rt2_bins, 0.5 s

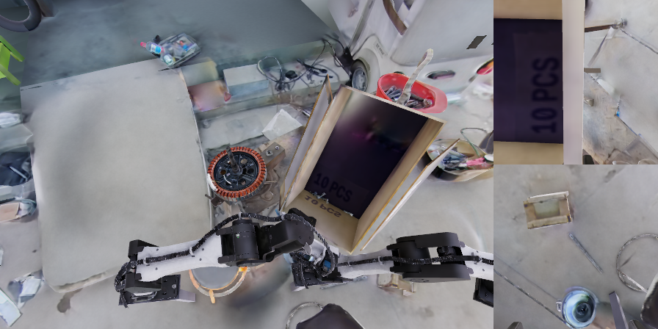R -102 -742 692, -6 -25 -97, -84 54 -9, 65. L 89 -224 902, 41 -74 -54, -47 34 -81, 6. Camera -96 -50 1529, 52 -3 -86, -9 -100 -2

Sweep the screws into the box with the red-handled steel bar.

0 128 128 128 128 128 128 75 91 160 132 132 134 135 255
